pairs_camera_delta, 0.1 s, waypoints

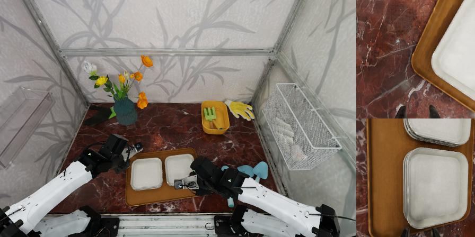R 56 262 736, -43 26 86, -12 -96 23, 22. L -242 180 786, 6 14 99, 54 83 -15, 22. Camera 864, 0 -65 -76

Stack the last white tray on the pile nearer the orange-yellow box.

R: position x=+2 y=+1 z=-5 rotation rx=-1.1 ry=+0.2 rz=-0.4 grip=+1 | L: position x=-1 y=+1 z=+0 rotation rx=+0.0 ry=+0.3 rz=+0.2 grip=-1
